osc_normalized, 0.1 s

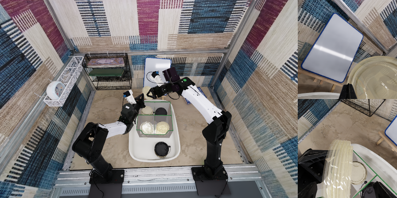R 412 18 299, 35 67 -65, 69 -66 -31, 75. L 430 84 257, 91 -41 8, -36 -69 63, 2. Camera -138 43 891, 64 0 -77, -3 -100 -2

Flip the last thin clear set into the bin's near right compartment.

[-0.016, 0.014, 0.013, -0.013, -0.016, -0.012, -0.04, 0.000, 0.000, 0.000, 0.000, 0.000, 0.000, 1.00]
